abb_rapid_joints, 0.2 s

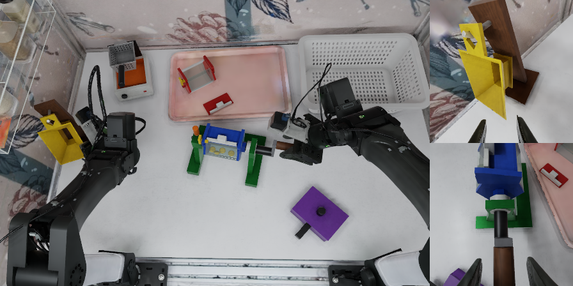R joints 20 89 68 -45 -32 -51, 302 -103 165, 13 61 -78, 98 -22 -1, 49. L joints -4 84 43 -13 -55 -26, 327 418 142, 39 79 -47, 75 -57 -34, 32. Camera -11 7 905, 40 8 -91, 2 -100 -8
T_ROB_R: MoveAbsJ [20.2,89.1,67.5,-45.2,-31.8,-51.2], vmax, fine, tool0;
T_ROB_R: g_MoveTo 48.9;
T_ROB_L: MoveAbsJ [-3.6,84.1,43.1,-12.9,-55.1,-26.1], vmax, fine, tool0;
T_ROB_L: g_MoveTo 31.6;

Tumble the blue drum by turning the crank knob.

T_ROB_R: MoveAbsJ [20.4,89.5,67.7,-45.2,-31.0,-51.6], vmax, fine, tool0;
T_ROB_R: g_MoveTo 49.7;
T_ROB_L: g_MoveTo 32.1;
